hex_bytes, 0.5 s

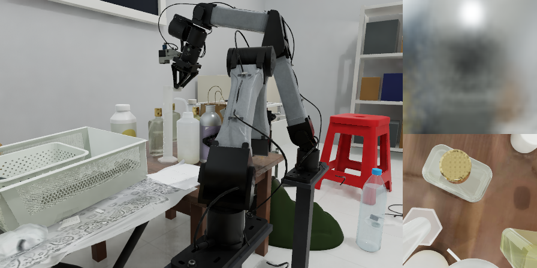R -77 9 967, -37 91 19, 40 -3 92, 37. L 35 186 891, -83 4 55, 55 1 83, 74. Camera 263, 0 19 98, 100 0 0

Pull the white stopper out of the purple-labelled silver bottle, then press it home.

59378873F7FF7DA8129EA80080080080080080044D
